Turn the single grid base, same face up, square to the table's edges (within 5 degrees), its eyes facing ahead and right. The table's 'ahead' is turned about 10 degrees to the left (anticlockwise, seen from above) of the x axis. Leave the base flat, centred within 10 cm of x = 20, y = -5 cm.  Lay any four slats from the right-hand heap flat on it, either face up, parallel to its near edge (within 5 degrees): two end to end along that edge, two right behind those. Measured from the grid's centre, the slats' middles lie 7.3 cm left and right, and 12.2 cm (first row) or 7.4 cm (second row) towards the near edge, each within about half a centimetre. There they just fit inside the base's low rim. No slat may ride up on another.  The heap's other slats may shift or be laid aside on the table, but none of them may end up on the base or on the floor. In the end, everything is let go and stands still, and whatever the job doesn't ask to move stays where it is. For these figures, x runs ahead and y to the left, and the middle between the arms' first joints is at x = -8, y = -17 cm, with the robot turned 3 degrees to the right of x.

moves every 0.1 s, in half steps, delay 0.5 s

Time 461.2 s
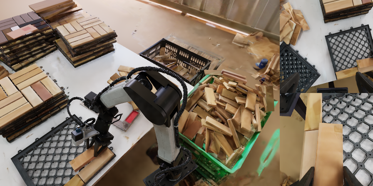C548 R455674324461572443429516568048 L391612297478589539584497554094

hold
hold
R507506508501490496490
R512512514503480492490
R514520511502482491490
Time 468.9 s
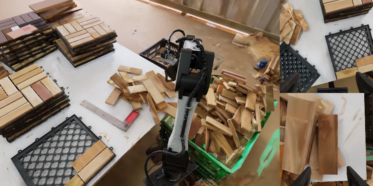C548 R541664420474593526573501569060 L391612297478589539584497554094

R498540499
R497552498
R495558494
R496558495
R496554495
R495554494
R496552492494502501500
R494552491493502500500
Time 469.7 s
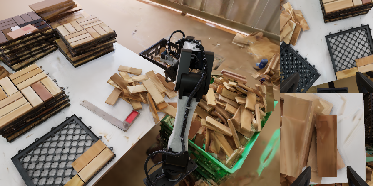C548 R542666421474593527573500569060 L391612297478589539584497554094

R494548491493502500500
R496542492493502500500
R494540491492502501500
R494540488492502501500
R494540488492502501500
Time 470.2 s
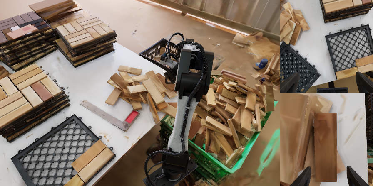C548 R542669421475592529573499569060 L391612297478589539584497554094

R494534488492500501500
R496520495
R498506499
hold
hold
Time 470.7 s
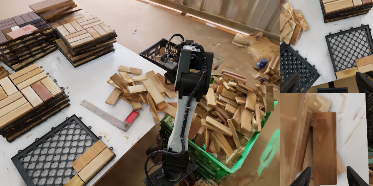C548 R542672421475593528573499568060 L391612297478589539584497554094

hold
R500498500500500500471
R498498499500500500471
R501498498500500500485
R501498498500500500487
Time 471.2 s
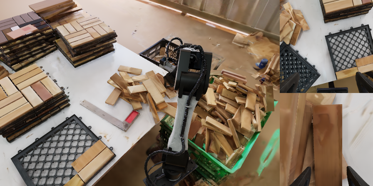C548 R541675420475593526573501568060 L391612297478589539584497554094

R498498499500500500487
R498498499500500500487
R502476501
R505454504
R507404508
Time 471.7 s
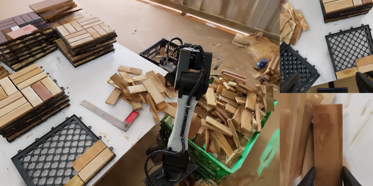C548 R541675420475593526573501568045 L391612297478589539584497554094

R509358512
R490334480500480500490
R469338434494462501490
R432382377486448502490
R402408347486442502490
R379432334489442504490
R375454336491442506490
R381472346492446507490
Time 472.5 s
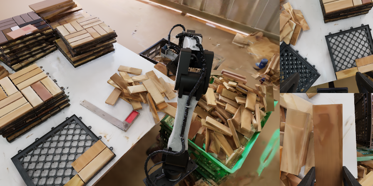C548 R542658424475593527571498570045 L391612297478589539584497554094

R384480355495448506490
R383484360497448508490
R382486361497450508490
R384492365497452508490
R384498368494454508490
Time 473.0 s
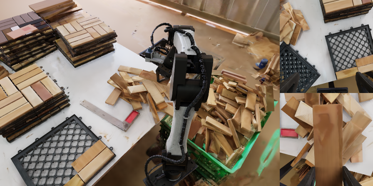C548 R523647398471595510544504590045 L391612297478589539584497554094

R384504375496458509490
R380508383496460509490
R378510386494462511490
R377510390494464511490
R377512390494466511490
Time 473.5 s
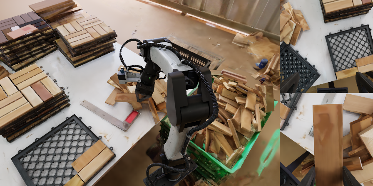C548 R499649370471595494509509599045 L391612297478589539584497554094

R376516389493466510490
R376524389490466507490
R372526391488466506490
R366520395490468510490
R355510396489470514490
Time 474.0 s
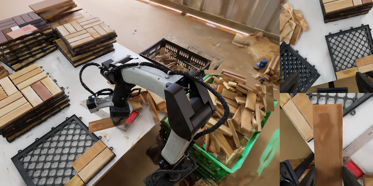C548 R476653344476595481474512596045 L391612297478589539584497554094

R361520398489464514490
R368532399488460513490
R402542424489468512490
R430542447489476512490
R458516476492486511490
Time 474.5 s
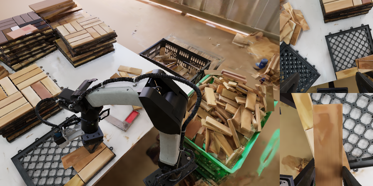C548 R454662320486595471448518583045 L391612297478589539584497554094

R466496489493492512490
R469482494493494512490
R475482494493494510490
R476482495493496510490
R479484494493496510490
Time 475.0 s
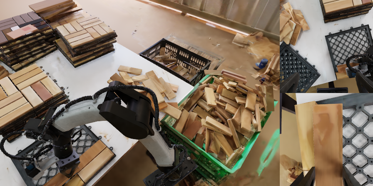C548 R436674304492593465432521570045 L391612297478589539584497554094

R485486496494496508490
R490492497495498504490
R494494498
hold
R504502501
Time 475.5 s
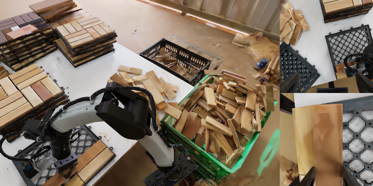C548 R434674304490593464430519569045 L391612297478589539584497554094

R504502501
R504502501
R504502501
R504502501
R504502501
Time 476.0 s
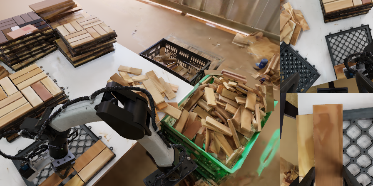C548 R432672303488591461428519567045 L391612297478589539584497554094

R504502501
R504502501
R504502501
R502508501
R500516500
R500522500
R499522502
R499520502
R500522503
R503522502
R506522502
R503518502
R500512503
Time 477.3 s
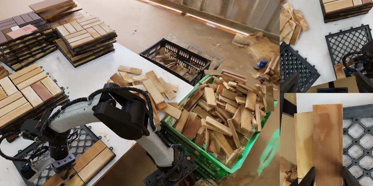C548 R432674303490592461428520567045 L391612297478589539584497554094

R500510503
R500510503
R500508503
R499504502
hold
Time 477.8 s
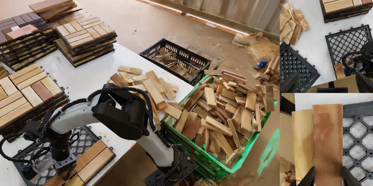C548 R433676303490592461428520567045 L391612297478589539584497554094

hold
hold
hold
R502498501500500500514
R502498501500500500511
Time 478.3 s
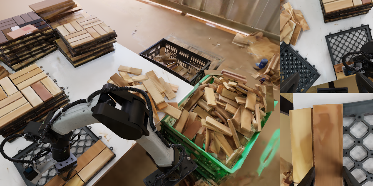C548 R433678303489592461428520567045 L391612297478589539584497554094

R502496501500500500508
R502496501
R502476501
R500456500
R505414506503516500500
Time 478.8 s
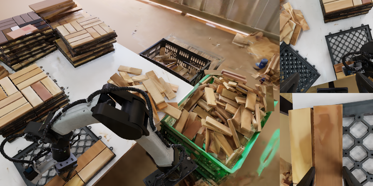C548 R432678303489591461428519567051 L391612297478589539584497554094

R506372512506530502500
R529350542511552506500
R552348571515570506500
R582386601516576502500
R606434615514574495500
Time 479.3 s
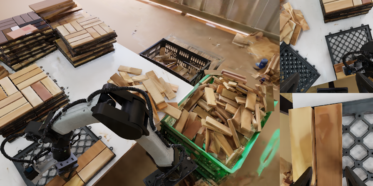C548 R433677303490592461429520567055 L391612297478589539584497554094

R616472619513570490500
R614482621512566491500
R608476619514564495500
R606472619514562498500
R605472616516560499500
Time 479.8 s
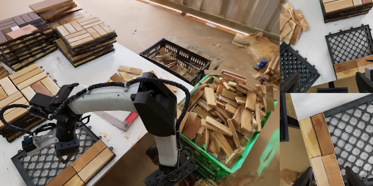C548 R439652314471591472453511587055 L391612297478589539584497554094

R606474612514558498500
R588480589512548497500
R570482567510538497500
R542490534506522495500
R525492514504512495500
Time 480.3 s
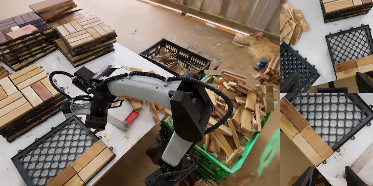C548 R460648339464593492495507600055 L391612297478589539584497554094

R514494501504506495500
R513494500504506498500
R512492501504506498500
R512492501504506498500
R509492502504504498500
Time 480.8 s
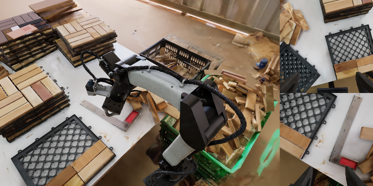C548 R473646354463593506521502598055 L391612297478589539584497554094

R506494502
R504496501
hold
hold
hold
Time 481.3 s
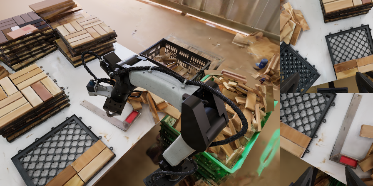C548 R475646354464593507522502598055 L391612297478589539584497554094

hold
hold
hold
hold
hold
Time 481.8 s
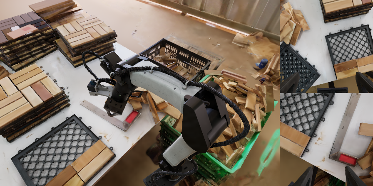C548 R475645354465593508523501597055 L391612297478589539584497554094

hold
hold
hold
hold
hold
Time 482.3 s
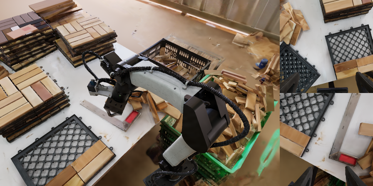C548 R476645354465593508523501597055 L391612297478589539584497554094

hold
hold
hold
hold
hold
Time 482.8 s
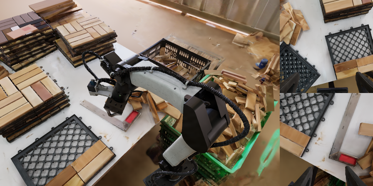C548 R476645354465593508523501597055 L391612297478589539584497554094

hold
hold
hold
hold
hold
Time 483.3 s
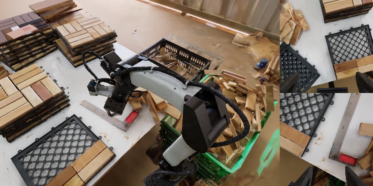C548 R476645354465593508523501597055 L391612297478589539584497554094

done
